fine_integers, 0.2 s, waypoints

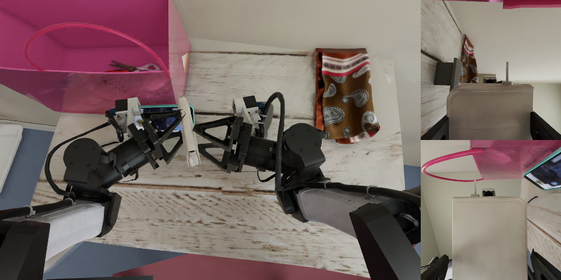R 314 44 169, 20 98 -1, -3 -1 -100, 92. L 341 86 168, 61 -79 -2, 3 0 100, 80. Camera 103 16 701, 37 2 -93, 5 -100 0
31395,4361,16857,-15766,1816,-1376,9177,34088,8576,16825,15165,5414,4921,8032

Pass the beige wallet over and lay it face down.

31316,5113,17030,-15694,1864,-1476,9180,34089,8579,16816,15173,5431,4905,6314
